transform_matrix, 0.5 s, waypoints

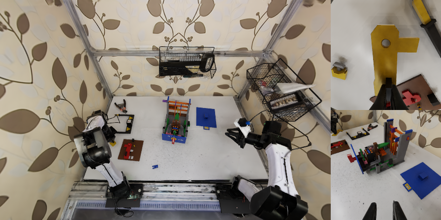R 245 -262 241, 57 70 -43, 78 -63 0, 20. L 282 433 62, -1 -2 -100, 75 -66 0, 7. Camera -127 70 889, 63 1 -78, 1 -100 -1
right matrix: 0.275 0.776 0.567 0.245 0.334 -0.630 0.701 -0.262 0.902 -0.004 -0.433 0.241; gripper: 0.020
left matrix: 0.657 0.754 -0.008 0.282 0.754 -0.657 -0.015 0.433 -0.017 0.004 -1.000 0.062; gripper: 0.007

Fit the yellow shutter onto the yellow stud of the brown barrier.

right matrix: 0.277 0.776 0.567 0.245 0.334 -0.631 0.701 -0.262 0.901 -0.005 -0.434 0.241; gripper: 0.021
left matrix: 0.976 0.218 -0.023 0.237 0.217 -0.976 -0.021 0.327 -0.027 0.016 -1.000 0.097; gripper: 0.000
